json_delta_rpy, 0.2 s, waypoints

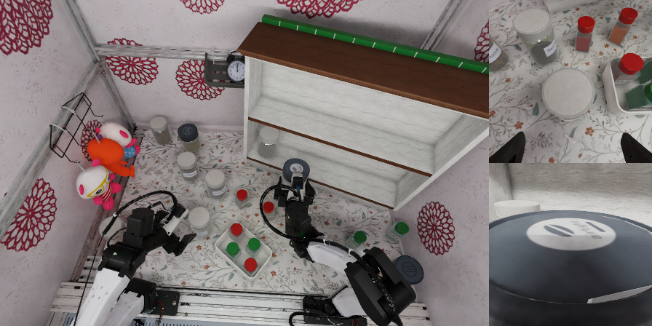R 380 -164 196, 100 -5 -8, -5 -100 4, 86. L 209 201 157, 58 -49 -66, -65 -76 -1, 92. Camera -91 -3 982, 57 2 -82, 5 -100 1

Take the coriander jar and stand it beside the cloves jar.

{"right": {"position": {"x": 12.7, "y": -3.5, "z": 8.2}, "rotation": {"roll": 1.0, "pitch": -1.0, "yaw": -1.9}, "grip": 0.79}, "left": {"position": {"x": 9.0, "y": 1.4, "z": -8.8}, "rotation": {"roll": 0.4, "pitch": 0.0, "yaw": 2.6}, "grip": 1.00}}
